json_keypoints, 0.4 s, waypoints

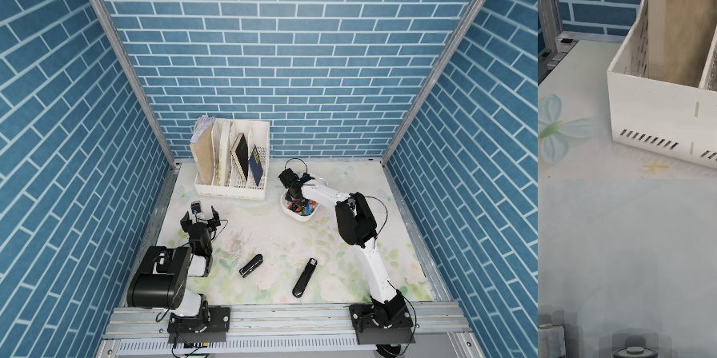R 480 -78 18, 41 -18 -89, -42 -91 -1, 14. L 356 341 126, 95 27 -18, 27 -96 -3, 91. Camera -111 85 895, 64 -2 -77, -2 -100 1
{"right": {"points": [431.1, -56.0, 125.4, 487.2, -62.6, 18.2, 473.2, -93.1, 18.0]}, "left": {"points": [242.2, 309.0, 147.1, 370.6, 287.7, 124.2, 341.1, 394.4, 127.3]}}

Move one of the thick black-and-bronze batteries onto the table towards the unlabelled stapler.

{"right": {"points": [421.7, -52.0, 169.6, 474.4, -64.6, 62.1, 466.1, -82.8, 62.0]}, "left": {"points": [242.2, 309.0, 147.2, 370.7, 287.7, 124.2, 341.1, 394.5, 127.4]}}
